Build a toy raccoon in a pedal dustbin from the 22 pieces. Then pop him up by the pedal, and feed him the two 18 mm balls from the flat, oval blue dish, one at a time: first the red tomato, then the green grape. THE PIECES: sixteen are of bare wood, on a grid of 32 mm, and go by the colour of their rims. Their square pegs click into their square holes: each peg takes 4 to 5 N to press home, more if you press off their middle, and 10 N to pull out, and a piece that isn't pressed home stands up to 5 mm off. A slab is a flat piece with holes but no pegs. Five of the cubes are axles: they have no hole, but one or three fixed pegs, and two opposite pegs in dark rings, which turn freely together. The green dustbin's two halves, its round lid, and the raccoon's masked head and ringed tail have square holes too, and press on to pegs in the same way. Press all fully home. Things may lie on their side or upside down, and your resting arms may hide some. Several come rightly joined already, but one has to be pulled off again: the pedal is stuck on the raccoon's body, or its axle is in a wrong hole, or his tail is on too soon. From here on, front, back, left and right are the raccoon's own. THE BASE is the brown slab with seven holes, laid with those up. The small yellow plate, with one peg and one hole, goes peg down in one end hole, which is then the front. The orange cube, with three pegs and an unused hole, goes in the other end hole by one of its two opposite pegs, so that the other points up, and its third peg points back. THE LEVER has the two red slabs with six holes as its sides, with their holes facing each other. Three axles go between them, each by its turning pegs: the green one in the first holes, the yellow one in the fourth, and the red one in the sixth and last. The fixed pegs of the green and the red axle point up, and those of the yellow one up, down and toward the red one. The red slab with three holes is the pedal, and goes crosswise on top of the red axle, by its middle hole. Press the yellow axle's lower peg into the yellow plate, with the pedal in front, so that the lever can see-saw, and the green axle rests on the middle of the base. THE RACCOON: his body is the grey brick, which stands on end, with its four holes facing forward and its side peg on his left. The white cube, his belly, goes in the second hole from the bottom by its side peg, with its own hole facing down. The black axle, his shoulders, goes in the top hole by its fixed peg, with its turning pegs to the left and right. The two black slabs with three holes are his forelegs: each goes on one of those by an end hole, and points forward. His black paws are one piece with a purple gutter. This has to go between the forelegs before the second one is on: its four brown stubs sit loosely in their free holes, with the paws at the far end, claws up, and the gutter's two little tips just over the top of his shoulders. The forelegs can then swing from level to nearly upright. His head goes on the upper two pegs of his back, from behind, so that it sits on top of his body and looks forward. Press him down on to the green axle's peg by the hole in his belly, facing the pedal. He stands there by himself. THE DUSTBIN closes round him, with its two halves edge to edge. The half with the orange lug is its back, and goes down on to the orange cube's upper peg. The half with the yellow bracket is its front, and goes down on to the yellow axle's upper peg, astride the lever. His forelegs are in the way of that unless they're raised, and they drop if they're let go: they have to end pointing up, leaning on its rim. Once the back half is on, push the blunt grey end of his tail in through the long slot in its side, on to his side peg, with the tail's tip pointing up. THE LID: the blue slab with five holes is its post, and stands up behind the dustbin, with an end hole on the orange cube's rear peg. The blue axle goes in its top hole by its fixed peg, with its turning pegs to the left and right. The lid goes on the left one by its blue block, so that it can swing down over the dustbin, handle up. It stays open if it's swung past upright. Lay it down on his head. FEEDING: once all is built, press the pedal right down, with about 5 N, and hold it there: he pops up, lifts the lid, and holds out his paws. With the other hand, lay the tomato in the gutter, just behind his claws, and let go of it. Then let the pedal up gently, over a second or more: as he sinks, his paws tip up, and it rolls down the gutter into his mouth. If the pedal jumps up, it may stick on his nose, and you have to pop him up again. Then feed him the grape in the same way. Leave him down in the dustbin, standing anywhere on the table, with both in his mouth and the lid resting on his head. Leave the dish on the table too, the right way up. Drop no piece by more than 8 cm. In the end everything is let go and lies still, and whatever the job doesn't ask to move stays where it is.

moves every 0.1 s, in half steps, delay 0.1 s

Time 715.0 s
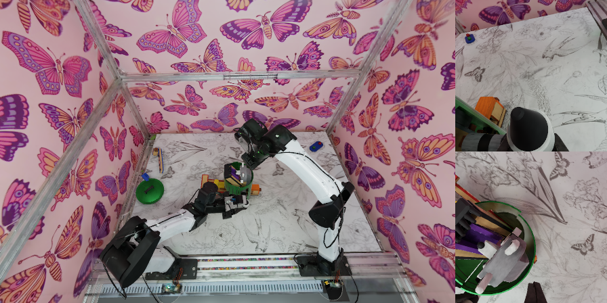C552 R519662368488591540577483562000 L516693335591537518510522403031

R489494497520490475500
R494498500520492475500
R492496502519492480500
R489504505516492483500
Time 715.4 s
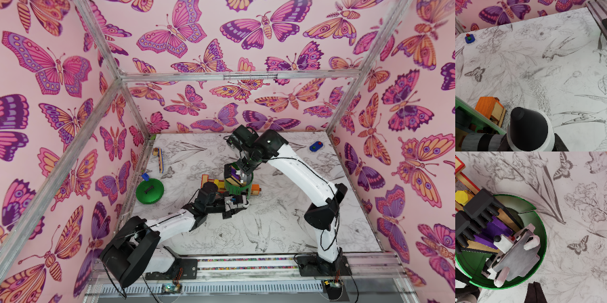C552 R516662364493590543570474566000 L516693335591537518510522403031

R492510515514496485500
R493516519514496485500
R493518519515498487500
R492518521514498490500
